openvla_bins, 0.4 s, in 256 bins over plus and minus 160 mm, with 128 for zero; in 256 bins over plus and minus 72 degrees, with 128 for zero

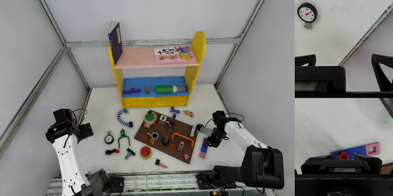R 394 275 833, 2 64 77, -67 58 -46, 42. L -352 199 705, -21 33 92, -87 37 -33, 93. Camera 877, -2 -65 -76

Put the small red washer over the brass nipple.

127 129 130 128 128 128 114 128 128 128 128 128 128 255
